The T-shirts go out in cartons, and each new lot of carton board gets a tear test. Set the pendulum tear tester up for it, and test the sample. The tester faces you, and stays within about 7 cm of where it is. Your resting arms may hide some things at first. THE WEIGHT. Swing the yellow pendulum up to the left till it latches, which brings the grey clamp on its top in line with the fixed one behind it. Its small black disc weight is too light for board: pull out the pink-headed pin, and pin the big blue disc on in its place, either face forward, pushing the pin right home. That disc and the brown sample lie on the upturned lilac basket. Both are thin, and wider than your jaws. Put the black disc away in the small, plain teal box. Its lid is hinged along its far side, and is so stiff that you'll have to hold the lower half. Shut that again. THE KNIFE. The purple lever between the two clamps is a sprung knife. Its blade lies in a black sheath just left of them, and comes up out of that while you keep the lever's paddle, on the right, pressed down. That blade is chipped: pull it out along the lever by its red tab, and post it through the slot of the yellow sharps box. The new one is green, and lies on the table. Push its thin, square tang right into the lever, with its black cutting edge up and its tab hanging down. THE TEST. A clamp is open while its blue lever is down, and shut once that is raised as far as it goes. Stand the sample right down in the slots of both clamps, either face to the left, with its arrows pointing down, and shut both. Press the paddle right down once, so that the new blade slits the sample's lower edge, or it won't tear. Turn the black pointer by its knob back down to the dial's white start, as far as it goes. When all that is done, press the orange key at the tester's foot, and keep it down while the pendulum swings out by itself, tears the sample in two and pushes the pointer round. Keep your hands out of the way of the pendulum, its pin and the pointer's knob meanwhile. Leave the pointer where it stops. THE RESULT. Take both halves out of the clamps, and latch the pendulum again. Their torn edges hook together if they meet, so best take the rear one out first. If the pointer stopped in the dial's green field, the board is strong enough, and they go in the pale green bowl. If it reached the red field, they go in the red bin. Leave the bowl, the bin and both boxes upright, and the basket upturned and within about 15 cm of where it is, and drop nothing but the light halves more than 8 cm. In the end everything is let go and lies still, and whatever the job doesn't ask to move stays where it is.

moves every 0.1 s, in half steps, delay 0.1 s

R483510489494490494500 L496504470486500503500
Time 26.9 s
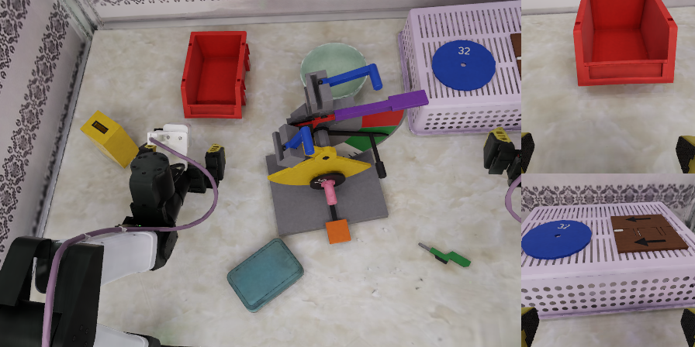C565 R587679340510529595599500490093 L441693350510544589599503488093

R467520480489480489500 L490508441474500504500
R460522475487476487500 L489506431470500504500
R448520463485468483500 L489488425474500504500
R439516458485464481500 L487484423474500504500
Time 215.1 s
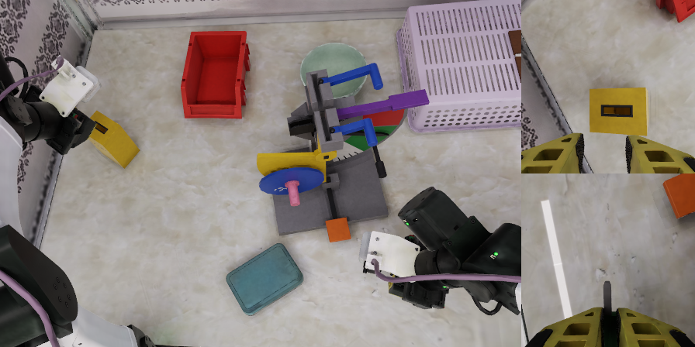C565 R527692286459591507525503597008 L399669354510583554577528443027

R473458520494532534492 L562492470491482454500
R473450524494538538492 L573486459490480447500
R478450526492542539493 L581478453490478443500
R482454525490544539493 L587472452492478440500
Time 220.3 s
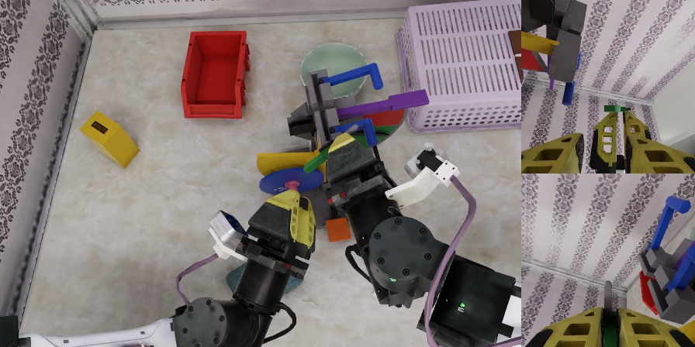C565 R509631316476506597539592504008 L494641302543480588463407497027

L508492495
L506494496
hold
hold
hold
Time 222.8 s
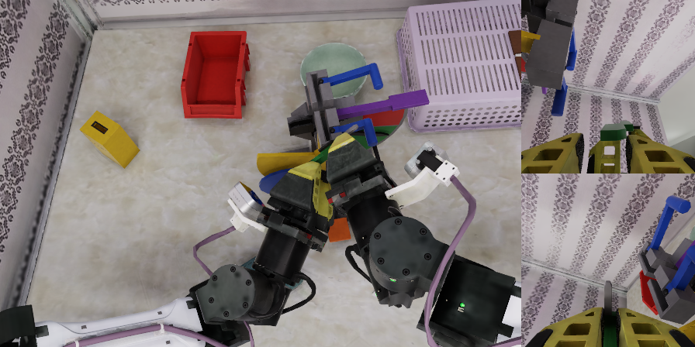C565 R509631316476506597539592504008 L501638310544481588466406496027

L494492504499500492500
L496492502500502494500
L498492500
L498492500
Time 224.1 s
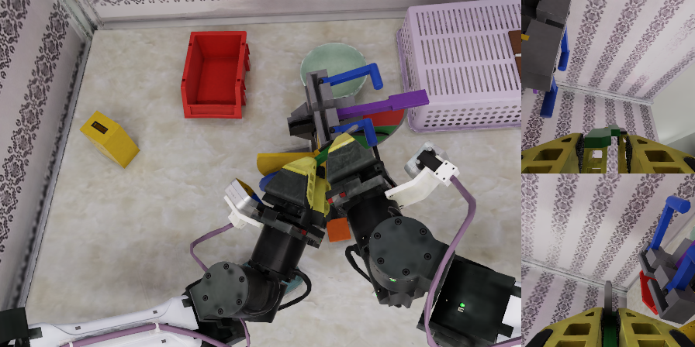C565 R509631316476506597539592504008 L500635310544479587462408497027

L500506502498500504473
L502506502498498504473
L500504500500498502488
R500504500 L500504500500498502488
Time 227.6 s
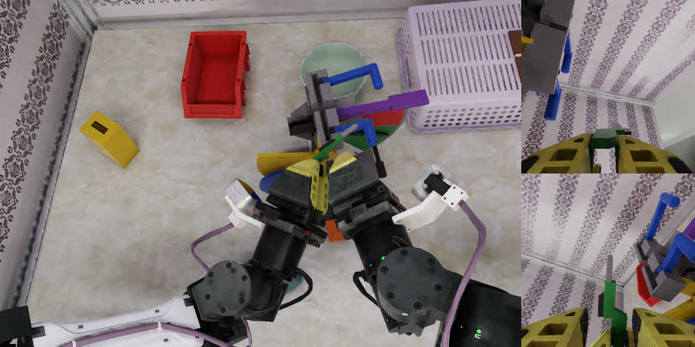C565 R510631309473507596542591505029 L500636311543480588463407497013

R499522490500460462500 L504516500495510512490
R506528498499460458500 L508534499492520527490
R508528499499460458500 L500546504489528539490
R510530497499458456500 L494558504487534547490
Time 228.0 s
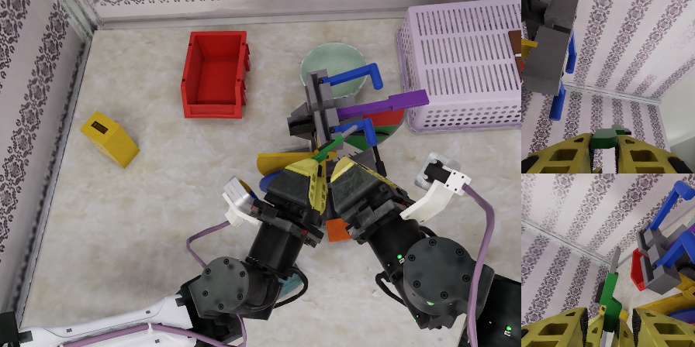C565 R510632309459512590554583513029 L499637311547483587468405499013

R514530497499456456500 L486566505485538553490
R516528495499454456500 L484572501484542555490
R516522495499452458500 L480566499486548555490
R515512491501450460500 L480556497488552555490
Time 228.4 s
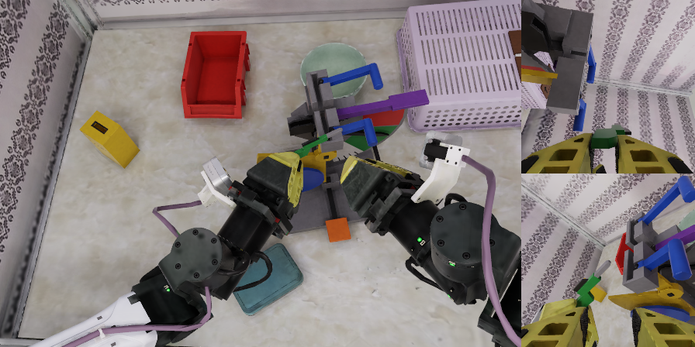C565 R513637311447523582567571523029 L493641315558498581487401507013

R518498493504450462500 L478532503495552552490
R518482493508452465500 L480510505501550548490
R520480495510452467500 L481504513505546546490
R520486497508454465500 L479506519507542548490
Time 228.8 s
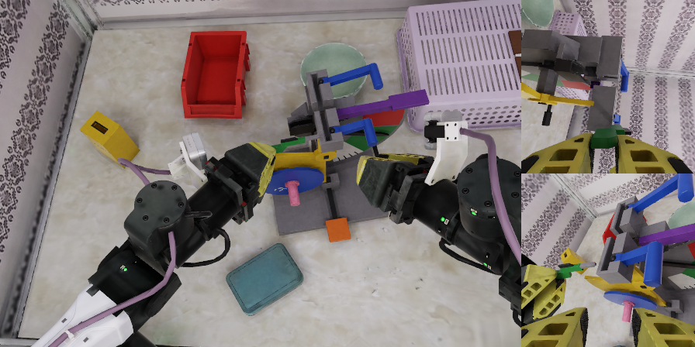C565 R518640314438536570574557536029 L484645320568517571512401513013

R520496499506456464500 L482512531505536548490
R520502501504456462500 L480516537503530546490
R524502500504456462500 L489508541506518534490
R526502500504456462500 L495498544510506523490
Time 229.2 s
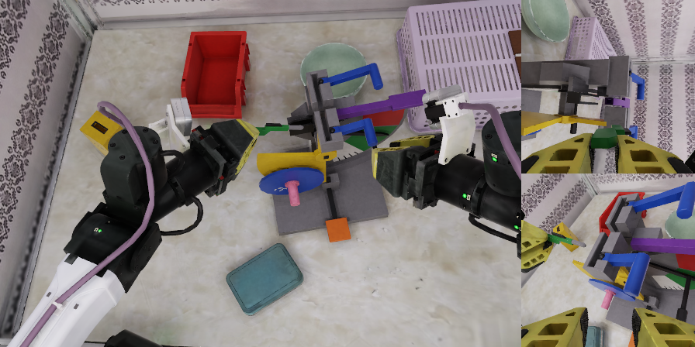C565 R522640317434546560575543550029 L479645328570532564533406510013

R528502498504458464500 L509488542513496509490
R528504496504458462500 L515476545514486497490
R530504498502458462492 L520482531512492497490
R532504498502458462492 L525486516510500497490
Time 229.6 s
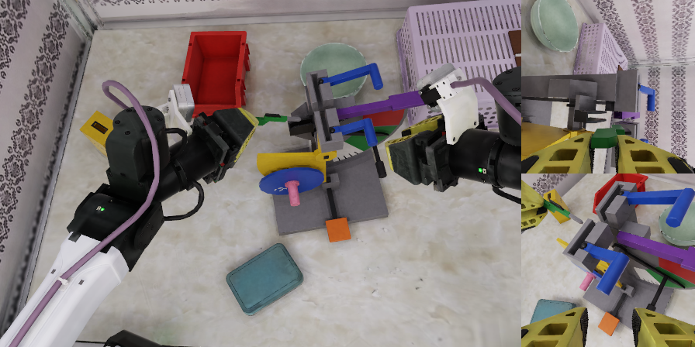C565 R526641320435558549572527564028 L479646332568536564538408511013

R533510514504458462474 L517484513510502497490
R532518526506456464478 L511482513510500497490
R533528542504458464493 L509480515510500497490
R535536546504462464500 L509480515510500497490
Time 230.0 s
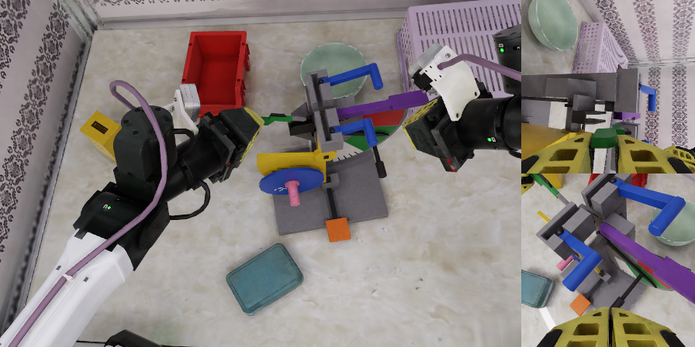C565 R530642327440569539564512576000 L481647332568536564538408511013

R528528532502470472500 L509480515510500497490
R528526524500474474500 L509480515510500497490
R529520520498478474500 L509480511510500497490
R532518524498482476500 L507482508510500497490
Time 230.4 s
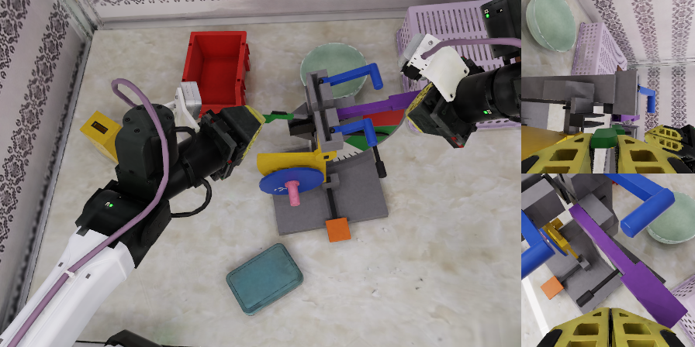C565 R533648335445577532552502585000 L481646333568535564538408510013

R531522520497486478500 L502488506506500498490
R529518508495490482500 L500494504
R518504505495498492500
R512494505496504498500
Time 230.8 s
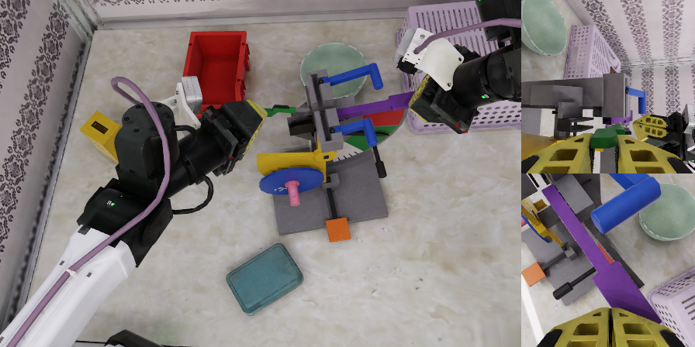C565 R535651340449582528545497589000 L482644334569532565537407506013

R509488507496510504500
R507488510496512506500
R505488514497514508500
R501486518497516510500
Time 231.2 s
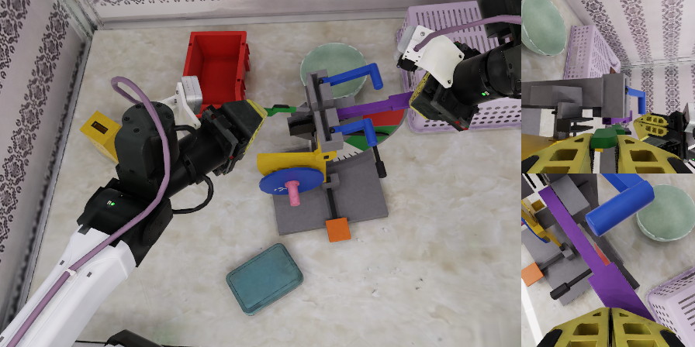C565 R535651341450581529546497589000 L482644334569532565537407506013

R501484518499514510500
R501486516499512508500
R503486512499510508500
R503486512498508506500
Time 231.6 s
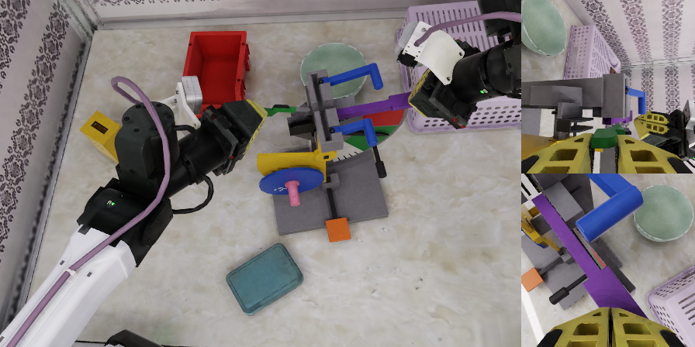C565 R535650342449581530549498587000 L482644334569532565537407506013

R503488510498508506500
R503488510498506506500
R504492504498506504500
R502494502
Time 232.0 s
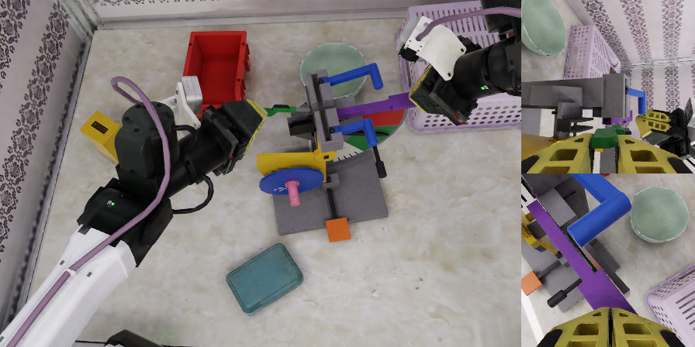C565 R535649343449580532551499586000 L482644334569532565537407506013

hold
R498498498
hold
hold
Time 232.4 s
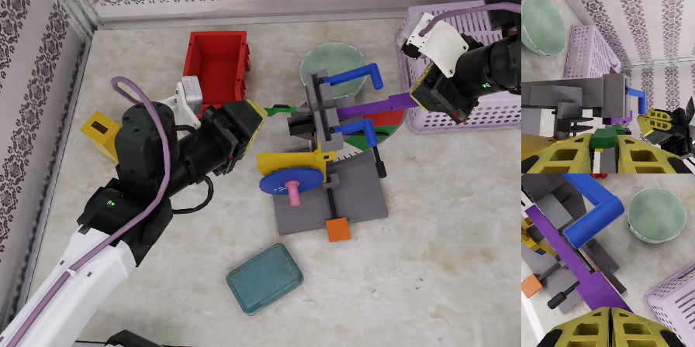C565 R536649343449580532553500585000 L482644334569532565537407506013

R500508504504498500500
R501516512506498500500
R503530510
R506544504
R508552495498500496500
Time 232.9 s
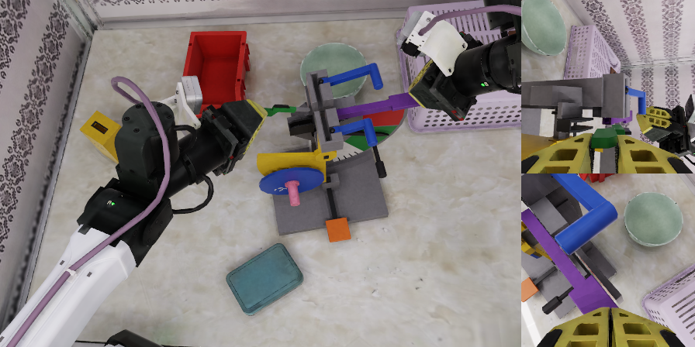C565 R535650345448579533553499585000 L482644334569532565537407506013

R508544493498500496500
R505540490498500496500
R505544486496500494500
R505548484496500494500
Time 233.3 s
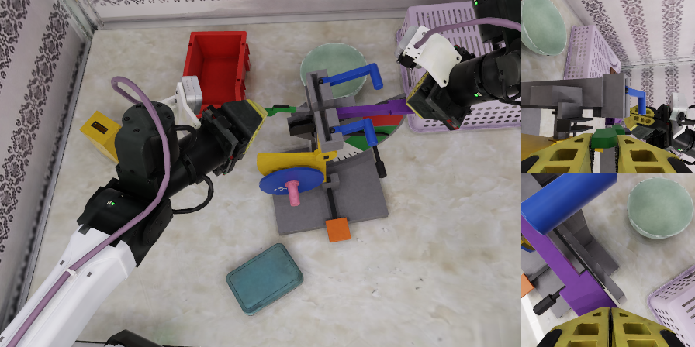C565 R536657345448580531553501585000 L482644334569532565537407506013

R505544482496500494500
R505536482496500494500
R503530480496500494500
R502534476494500494500
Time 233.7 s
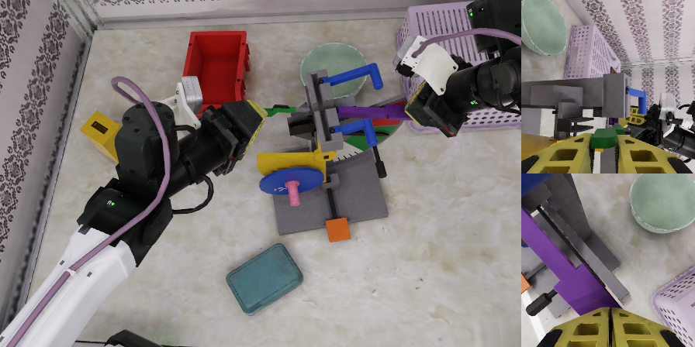C565 R536662345449580530553502585000 L482644334569532565537407506013

R504540472491500493500
R504544470488500493500
R506550468485498491500
R506554466481498491500
